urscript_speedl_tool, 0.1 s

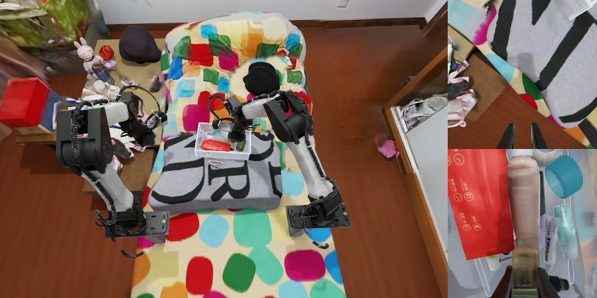R 42 937 569, -19 98 6, 24 -1 97, 23. L -300 822 488, 15 98 12, 67 -1 -74, 16. Camera 996, 0 88 48, 100 0 0

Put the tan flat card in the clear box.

speedl(in_tool([0.005, -0.004, -0.001, 0.00, 0.00, 0.00]), a=5) # right
rq_move(220) # right
speedl(in_tool([0.000, 0.000, 0.000, 0.00, 0.00, 0.00]), a=5) # left
rq_move(210) # left
